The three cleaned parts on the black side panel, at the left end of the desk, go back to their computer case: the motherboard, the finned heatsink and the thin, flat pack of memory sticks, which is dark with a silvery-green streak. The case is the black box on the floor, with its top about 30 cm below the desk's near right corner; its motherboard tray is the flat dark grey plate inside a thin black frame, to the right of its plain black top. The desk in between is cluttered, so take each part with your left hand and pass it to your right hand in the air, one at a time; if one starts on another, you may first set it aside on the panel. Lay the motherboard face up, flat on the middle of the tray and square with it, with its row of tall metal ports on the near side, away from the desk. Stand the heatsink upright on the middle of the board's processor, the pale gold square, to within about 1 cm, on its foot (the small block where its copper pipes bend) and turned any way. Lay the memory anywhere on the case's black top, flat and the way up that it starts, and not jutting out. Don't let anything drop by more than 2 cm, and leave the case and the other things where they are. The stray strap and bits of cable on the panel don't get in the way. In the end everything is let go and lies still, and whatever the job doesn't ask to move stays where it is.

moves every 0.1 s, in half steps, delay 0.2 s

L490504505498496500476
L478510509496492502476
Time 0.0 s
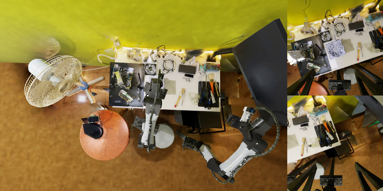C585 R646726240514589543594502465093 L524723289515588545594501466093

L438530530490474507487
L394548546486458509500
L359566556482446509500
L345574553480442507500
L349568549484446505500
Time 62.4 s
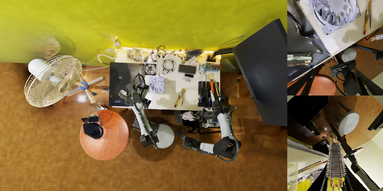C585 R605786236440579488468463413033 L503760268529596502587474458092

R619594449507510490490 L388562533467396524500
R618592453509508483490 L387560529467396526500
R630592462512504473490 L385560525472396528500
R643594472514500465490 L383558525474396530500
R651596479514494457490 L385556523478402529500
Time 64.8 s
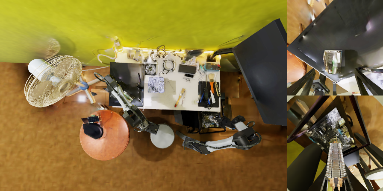C585 R676836225484598509449499414033 L458782287505600498558499581092

R494494496 L497498484
R498492498 L497498484
R498492498 L497498486
R498492498 L499500486
R498492498 L499500486
R498492498 L499500486
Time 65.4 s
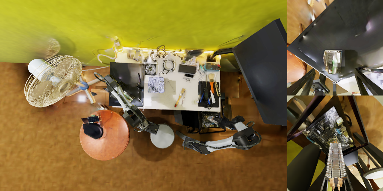C585 R675836224484598508449498414033 L458782287505600498558499581092

R498492500 L499502486
R500494500 L499502486
R502494502 L501502488
R502496502 L501502488
R502496502 L501502488
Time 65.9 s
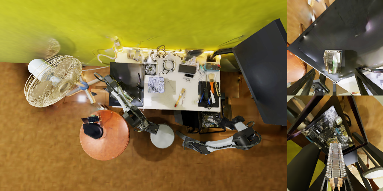C585 R675836224483598507450497414033 L457782287505600498558499581092

R502496502 L501502488
R502496502 L501502488
R502496502 L501502488
R502496502 L501504488
R502496502 L502504492
R502496502 L502504494
L502502494
L502502494
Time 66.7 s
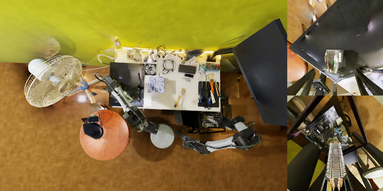C585 R675836224483598507450498414033 L457782286503600497558500582092

L502502494
L502502496
L502502496
L502502496
L502502496
L502502496
L502502496
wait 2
R504502504502500500490
R506506508506500500490
R505520514510498499490
R505534518512498499490
R501546520514498501490
R493558516512498503490
